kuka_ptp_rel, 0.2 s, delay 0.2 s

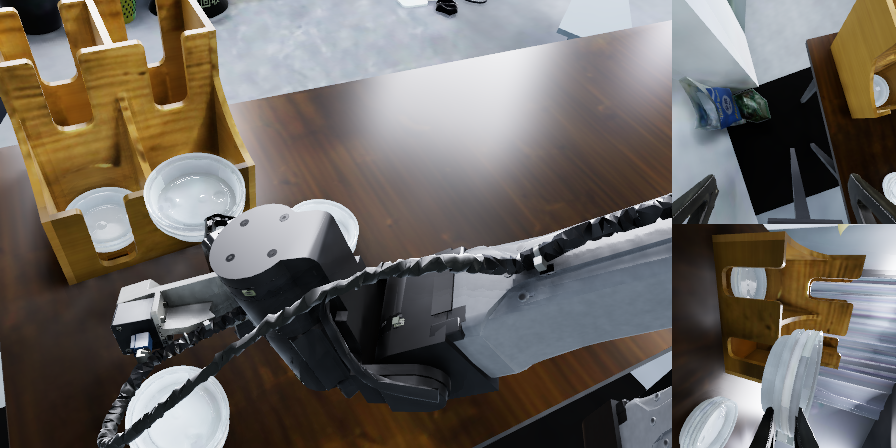R joints 67 85 39 19 42 -73, 254 2 160, 88 35 -33, 30 16 94, 16. L joints 14 77 99 -83 5 12, 278 361 313, 49 3 -87, 1 -100 -3, 93. Camera -83 7 554, 63 -21 -75, -21 -97 10

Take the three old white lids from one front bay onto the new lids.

R: PTP_REL {A1 5.39, A2 -1.94, A3 -1.61, A4 -2.79, A5 2.23, A6 2.29}
R: GRIP(12.0)
